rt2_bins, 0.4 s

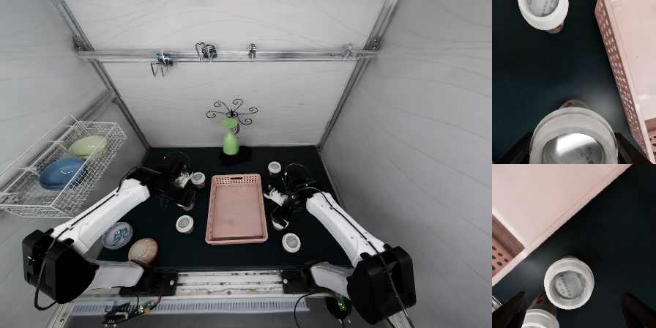R 232 -216 128, 17 19 -97, 77 -64 1, 94. L 285 197 159, 27 -9 -96, -33 -94 0, 73. Camera -66 -60 794, 65 -1 -76, -1 -100 0

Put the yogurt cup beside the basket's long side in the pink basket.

0 128 128 128 129 128 128 1 129 128 129 127 128 128 67
